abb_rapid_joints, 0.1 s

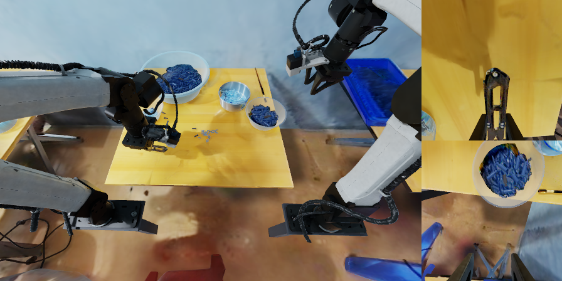R joints 0 106 104 -89 -8 -96, 337 -286 191, -1 13 -99, 99 11 0, 41. L joints -27 83 50 -57 0 71, 200 207 62, -1 0 -100, -99 14 0, 20. Camera -79 0 551, 52 2 -85, 2 -100 -1
T_ROB_R: MoveAbsJ [0.3,106.2,104.5,-89.0,-7.5,-96.2], vmax, fine, tool0;
T_ROB_R: g_MoveTo 40.9;
T_ROB_L: MoveAbsJ [-26.9,83.1,49.7,-56.9,0.3,71.2], vmax, fine, tool0;
T_ROB_L: g_MoveTo 20.1;

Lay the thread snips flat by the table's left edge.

T_ROB_R: g_MoveTo 41.7;
T_ROB_L: MoveAbsJ [-17.2,79.3,45.4,-56.5,-0.3,78.8], vmax, fine, tool0;
T_ROB_L: g_MoveTo 9.0;
